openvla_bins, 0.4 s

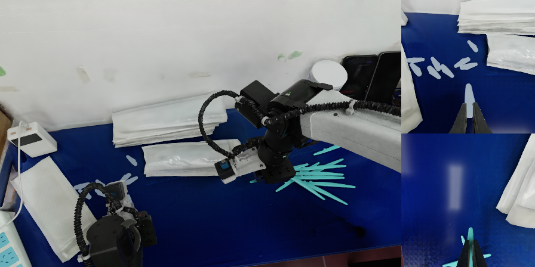R 133 98 622, -9 61 79, -29 -77 56, 4. L -154 165 601, -18 -38 91, 97 -21 11, 8. Camera 670, 0 -47 -88

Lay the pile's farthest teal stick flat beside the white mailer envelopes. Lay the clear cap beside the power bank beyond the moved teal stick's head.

99 139 126 127 131 131 0 129 140 146 127 130 129 9
